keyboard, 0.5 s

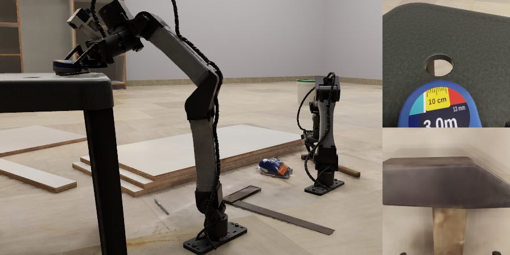R 605 469 1788, 0 100 0, 92 0 39, 66. L -297 22 966, -74 38 -56, -60 1 80, 93. Camera 503, 0 18 98, 100 0 0

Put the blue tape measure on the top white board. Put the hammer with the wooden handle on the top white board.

R> a1 f6 s3 k1 x66 L> a3 f6 s5 l1 x74
